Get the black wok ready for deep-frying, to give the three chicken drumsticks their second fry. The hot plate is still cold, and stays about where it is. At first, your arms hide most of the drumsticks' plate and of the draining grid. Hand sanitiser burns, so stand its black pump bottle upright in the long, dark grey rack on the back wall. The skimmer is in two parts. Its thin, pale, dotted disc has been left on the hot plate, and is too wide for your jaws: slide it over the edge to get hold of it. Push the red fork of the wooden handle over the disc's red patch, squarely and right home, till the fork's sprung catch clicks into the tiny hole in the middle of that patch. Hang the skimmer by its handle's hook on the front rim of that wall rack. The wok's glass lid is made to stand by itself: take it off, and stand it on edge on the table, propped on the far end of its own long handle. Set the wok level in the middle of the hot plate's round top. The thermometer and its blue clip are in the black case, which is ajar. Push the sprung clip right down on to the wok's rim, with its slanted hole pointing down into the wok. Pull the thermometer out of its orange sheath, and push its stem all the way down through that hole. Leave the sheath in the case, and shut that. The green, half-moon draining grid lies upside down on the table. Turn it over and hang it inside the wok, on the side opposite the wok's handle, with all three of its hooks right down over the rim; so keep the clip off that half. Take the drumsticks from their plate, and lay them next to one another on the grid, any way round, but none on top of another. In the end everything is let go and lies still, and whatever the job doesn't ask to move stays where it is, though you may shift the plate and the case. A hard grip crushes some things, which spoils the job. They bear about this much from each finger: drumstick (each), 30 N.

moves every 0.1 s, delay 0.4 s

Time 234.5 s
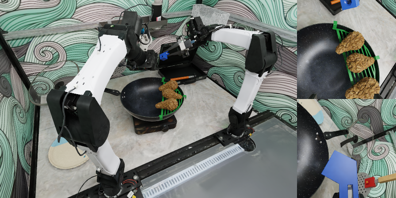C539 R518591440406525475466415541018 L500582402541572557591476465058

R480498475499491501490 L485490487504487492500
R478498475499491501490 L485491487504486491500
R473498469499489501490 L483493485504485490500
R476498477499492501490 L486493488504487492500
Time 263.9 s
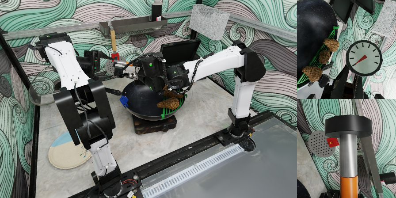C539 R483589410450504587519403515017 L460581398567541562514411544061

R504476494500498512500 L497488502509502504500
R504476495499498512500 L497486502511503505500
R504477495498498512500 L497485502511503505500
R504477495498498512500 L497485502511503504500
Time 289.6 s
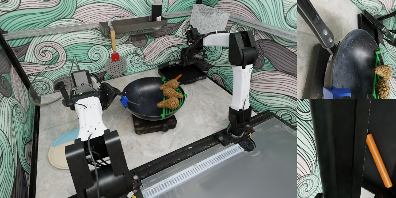C539 R550628500479582553535556425051 L459612396533548581558422522043

R502523487 L502504504
R499511494 L502504503498498498490
R498507497501500501500 L502505502498499498490
R497504499 L502505502498499498490
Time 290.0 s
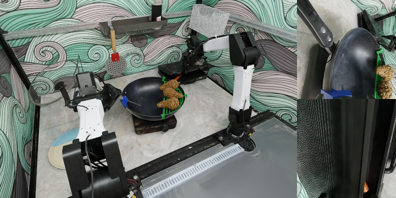C539 R553639493482587546536550421044 L461613397533547582559422521043

R497507498 L502505502498499497490
R498506498 L502504502498499498490
R498506497500500500500 L502504501
R497504498499500500500 L501504500
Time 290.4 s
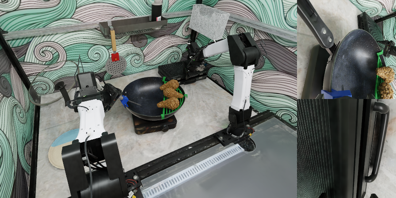C539 R555646490483588544537547420044 L461613397532547582559422522043

R498507497 L501504499
R498509496 L501504499
R499512496498500500500 L501504499
R499513495497500499500 L501504498
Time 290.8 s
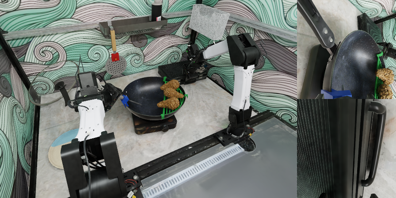C539 R555649489482588545537548420044 L461613398531547583558422523043

R498511496 L501504498
R498510496 L501504498
R498510496 L501504498
R498510496 L501504498
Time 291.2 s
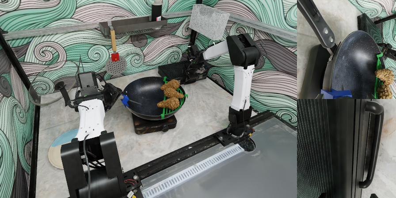C539 R555650489482588545536548420044 L461613398531547583558422523043

R498510496 L501504498
R498510496 L501504498
R498509497 L501504498
R498509497 L501504498
R498509497 L501504498
R499508497 L501504498
R499508497 L501504498
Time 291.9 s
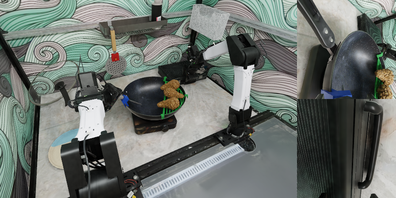C539 R555650489482588545536548420044 L461613398531547583558422522043

R499508496 L501504498
R500508496 L501504498
R500508496 L501504498
R499508496 L501504498
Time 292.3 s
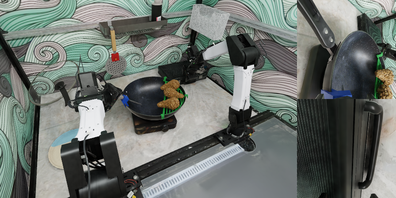C539 R555650489483587545536548420044 L461613398531547583558422522043

R500508496 L501504498
R500508496 L501504498
R503495489495500499500 L501504498498501499522
R506482481493500498500 L501504498498501499522
R507478480493500498500 L501503498499501499520
R511469473495500499500 L498490502504500501500
R516459467 L495481506507499503500
R518451465 L495482505507499503500
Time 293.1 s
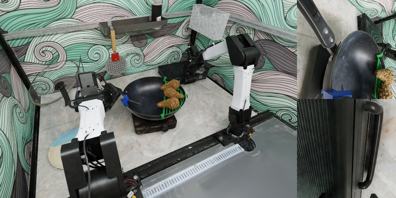C539 R555650489483588544536548420044 L462617397533550580556422526064

R518446467504500502500 L494479494506501502500
R518445470507500503500 L494477482505503502500
R519450470507500503500 L495478473502504501500
R514461480506500502500 L495477469500504500500
